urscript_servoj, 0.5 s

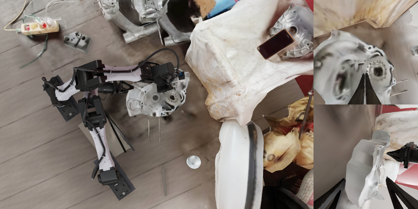R joints 68 164 119 -77 68 33, 304 95 49, 77 -54 -33, 28 -18 94, 88. L joints -23 133 94 -22 18 -3, 480 -34 114, 31 -47 -83, -48 -83 29, 0. Camera 269 -218 1554, 7 11 -99, 82 -58 0
servoj([1.1783, 2.8704, 2.0849, -1.3393, 1.1784, 0.5771]) # right
rq_move(10) # right
servoj([-0.4087, 2.3178, 1.6487, -0.3899, 0.3203, -0.0477]) # left
rq_move(255) # left

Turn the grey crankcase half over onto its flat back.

servoj([1.1757, 2.8560, 2.0610, -1.3761, 1.2173, 0.5839]) # right
rq_move(9) # right
servoj([-0.3981, 2.2937, 1.6232, -0.4131, 0.3046, -0.0465]) # left
